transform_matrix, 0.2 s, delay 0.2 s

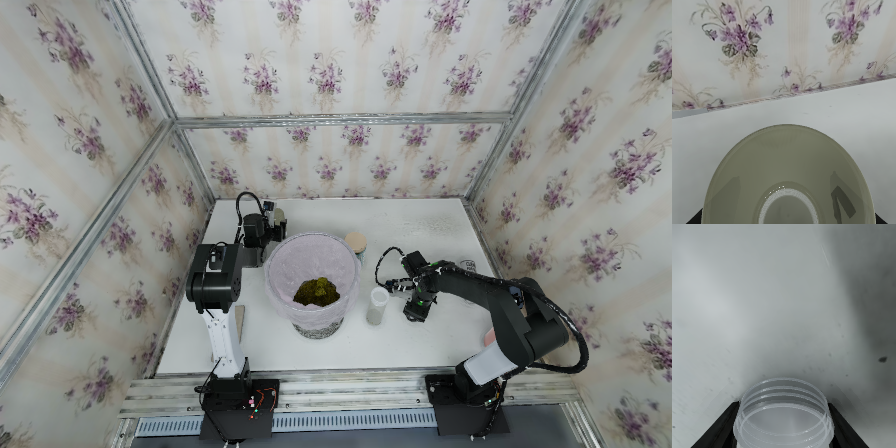R 228 -212 15, 3 1 -100, 87 -49 2, 57. L 554 259 93, 91 -22 -36, -24 -97 -2, 63. Camera -127 53 878, 64 -2 -77, -2 -100 0
right matrix: 0.486 0.873 0.029 0.228 0.874 -0.486 0.008 -0.212 0.021 0.021 -1.000 0.015; gripper: 0.057
left matrix: 0.344 -0.236 0.909 0.554 -0.098 -0.972 -0.215 0.259 0.934 -0.015 -0.358 0.093; gripper: 0.063

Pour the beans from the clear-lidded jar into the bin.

right matrix: 0.484 0.875 0.006 0.223 0.875 -0.484 0.010 -0.212 0.012 0.001 -1.000 0.014; gripper: 0.039
left matrix: 0.352 -0.242 0.904 0.549 -0.091 -0.970 -0.225 0.260 0.932 -0.004 -0.363 0.073; gripper: 0.043
